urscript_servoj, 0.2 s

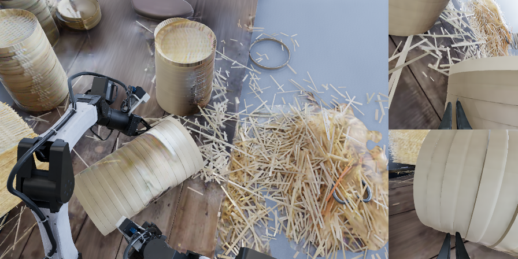R joints 78 119 53 49 15 3, 150 202 84, 44 86 -27, 89 -45 2, 5. L joints 2 121 92 -46 49 20, 455 202 99, 21 -74 -63, -49 -64 59, 4. Camera -26 -19 954, 51 8 -86, 16 -99 0
servoj([1.3603, 2.0714, 0.9320, 0.8467, 0.2570, 0.0533]) # right
rq_move(242) # right
servoj([0.0419, 2.1111, 1.6129, -0.8030, 0.8614, 0.3473]) # left
rq_move(244) # left

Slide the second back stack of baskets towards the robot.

servoj([1.3650, 2.0721, 0.9722, 0.8393, 0.2867, 0.0629]) # right
rq_move(241) # right
servoj([0.0272, 2.0654, 1.5687, -0.8008, 0.8931, 0.3241]) # left
